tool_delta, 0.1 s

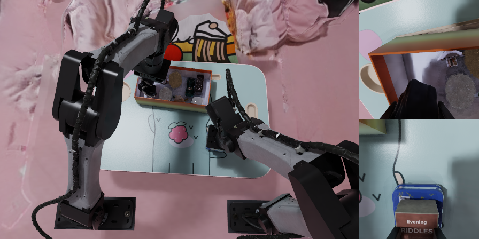R 118 762 158, -7 98 18, 99 9 -13, 33. L -97 733 353, -17 98 3, 95 17 -26, 44. Camera 819, 0 96 28, 100 0 0

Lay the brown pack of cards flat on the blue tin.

R503499505498499500494 L501509544500501500494
